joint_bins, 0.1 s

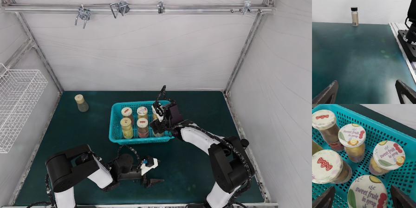R joints 27 96 60 -6 -7 -6, 402 -73 138, 61 43 -67, 58 -82 0, 84. L joints -57 108 25 65 25 8, 166 -78 76, 13 -95 -28, -99 -14 1, 84. Camera -127 -50 895, 65 -2 -76, -1 -100 1

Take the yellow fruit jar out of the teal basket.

128 128 128 129 127 127 229 128 128 128 128 128 128 228
